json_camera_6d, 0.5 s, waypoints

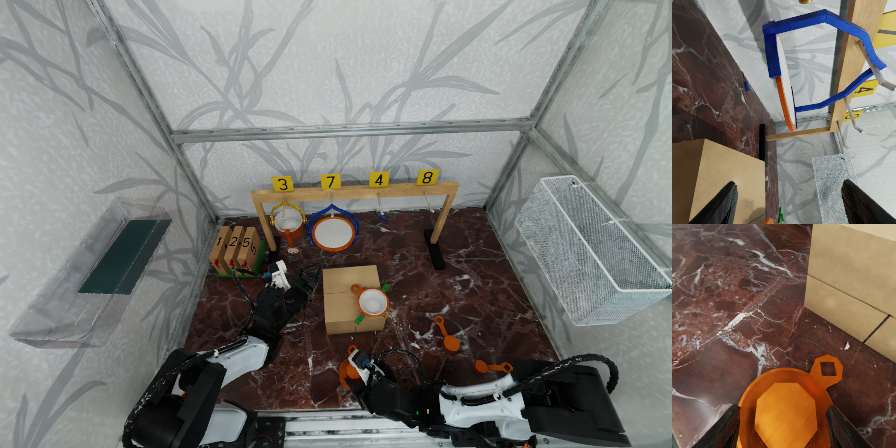R 55 399 744, -59 -4 80, 69 -53 49, 57. L -55 139 793, 56 -59 58, 17 -61 -78, 73. Camera 869, -3 -65 -76
{"right": {"position": [0.055, 0.399, 0.744], "rotation": [-0.411, -0.846, -0.340, 0.692, -0.532, 0.488], "gripper": 0.057}, "left": {"position": [-0.055, 0.139, 0.793], "rotation": [-0.815, -0.529, 0.238, 0.167, -0.607, -0.777], "gripper": 0.073}}

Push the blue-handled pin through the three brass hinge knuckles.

{"right": {"position": [0.101, 0.391, 0.720], "rotation": [-0.423, -0.840, -0.339, 0.695, -0.541, 0.473], "gripper": 0.058}, "left": {"position": [-0.050, 0.190, 0.774], "rotation": [-0.620, -0.768, 0.160, 0.431, -0.504, -0.749], "gripper": 0.074}}
